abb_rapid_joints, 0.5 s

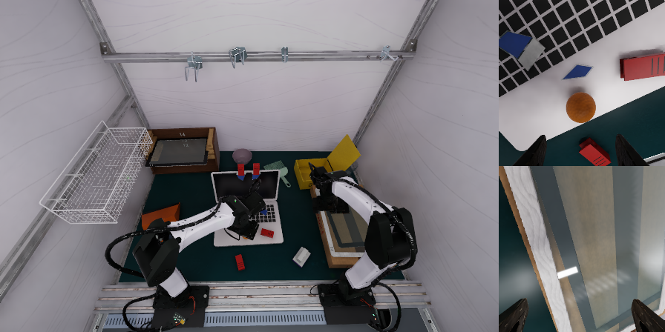R joints 12 95 72 -70 22 24, 290 -302 109, 5 -37 -93, -18 -92 35, 91. L joints -50 93 68 -57 -3 -25, 215 69 90, 14 -8 -99, -46 -89 1, 63. Camera -134 52 890, 66 0 -75, -1 -100 0
T_ROB_R: MoveAbsJ [12.4,95.4,72.3,-69.7,21.6,23.9], vmax, fine, tool0;
T_ROB_R: g_MoveTo 90.8;
T_ROB_L: MoveAbsJ [-49.7,93.0,68.0,-56.6,-3.0,-24.9], vmax, fine, tool0;
T_ROB_L: g_MoveTo 62.6;

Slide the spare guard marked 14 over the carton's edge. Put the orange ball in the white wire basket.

T_ROB_R: MoveAbsJ [15.5,100.0,73.5,-72.5,25.9,20.1], vmax, fine, tool0;
T_ROB_R: g_MoveTo 91.7;
T_ROB_L: g_MoveTo 63.8;
